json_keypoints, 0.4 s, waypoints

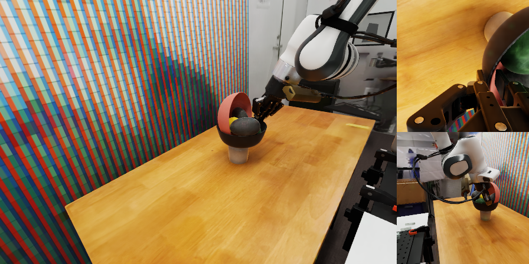R 561 121 136, 40 19 -90, 19 94 28, 20. Camera 188 685 424, 71 -55 -44, -64 -76 -8
{"arm": {"points": [513.5, 98.5, 243.7, 557.4, 101.8, 130.2, 564.9, 139.7, 141.4]}}

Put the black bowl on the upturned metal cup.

{"arm": {"points": [485.9, 86.7, 298.2, 528.3, 87.1, 183.8, 536.5, 129.1, 195.6]}}
